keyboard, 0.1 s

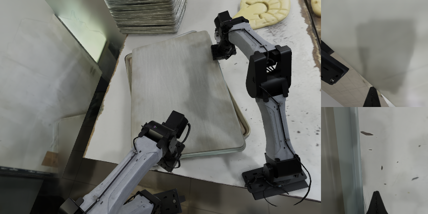R 148 659 603, -8 95 32, 100 6 6, 0. L -102 630 112, -1 100 -8, 57 7 82, 0. Camera 732, -21 86 47, 97 24 0

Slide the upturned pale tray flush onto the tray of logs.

L> w3
